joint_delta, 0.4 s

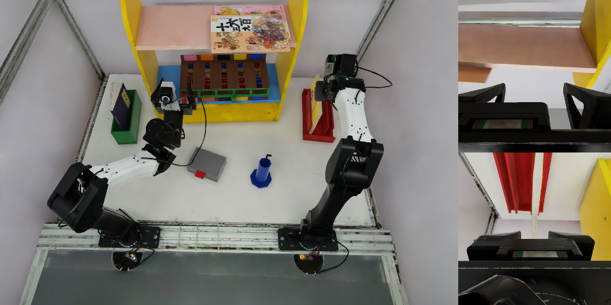R joints -8 105 98 -44 0 -6, 482 -374 218, 63 -9 -77, 6 100 -6, 38. L joints -35 82 43 62 -32 12, 381 133 358, 94 -3 34, 3 100 1, 79. Camera -198 -24 969, 49 -1 -87, 1 -100 1

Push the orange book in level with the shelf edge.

R498532514480487531499 L500500500500500500501
